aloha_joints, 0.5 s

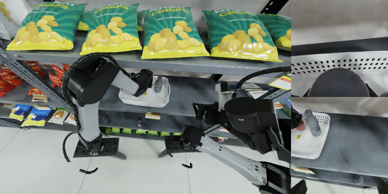R joints 53 8 51 -90 41 35, 108 -271 233, 84 1 -55, 2 -100 0, 93. L joints -40 113 55 28 -25 -13, 428 -39 85, 87 -18 -45, -21 -98 -2, 56. Camera -85 -2 561, 59 -4 -81, -4 -100 2
[-0.703, 1.972, 0.960, 0.491, -0.441, -0.225, 0.60, 0.926, 0.135, 0.891, -1.571, 0.721, 0.608, 1.00]

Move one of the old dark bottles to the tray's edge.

[-0.709, 1.961, 0.948, 0.504, -0.467, -0.232, 0.16, 0.926, 0.135, 0.891, -1.571, 0.721, 0.608, 1.00]
